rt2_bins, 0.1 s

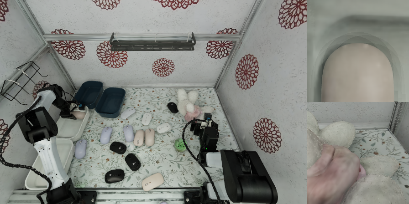R 361 -346 123, 95 -18 -24, -17 -98 7, 91. L 473 453 37, 13 -19 -97, -99 0 -13, 58. Camera -59 -62 796, 64 0 -77, -1 -100 0

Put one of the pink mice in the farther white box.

0 128 128 128 128 128 128 0 128 128 128 128 128 128 131
